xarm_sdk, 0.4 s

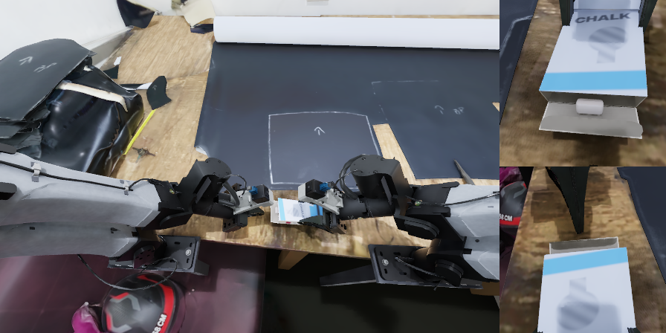R 101 -47 46, 5 81 -58, 100 -7 -1, 47. L 101 58 28, 8 -78 -63, -100 -9 -1, 0. Camera -71 48 532, 52 7 -85, 5 -100 -5
right.set_servo_cartesian([101.3, -47.3, 45.7, -178.6, -54.5, 84.6])
right.set_gripper_position(438)
left.set_servo_cartesian([100.7, 57.8, 27.7, -179.5, -51.3, -85.0])
left.set_gripper_position(0)

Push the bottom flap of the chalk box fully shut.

right.set_servo_cartesian([101.2, -47.5, 44.8, -178.4, -54.2, 84.5])
right.set_gripper_position(388)
left.set_servo_cartesian([102.9, 40.8, 35.3, -179.1, -51.7, -86.8])
left.set_gripper_position(5)
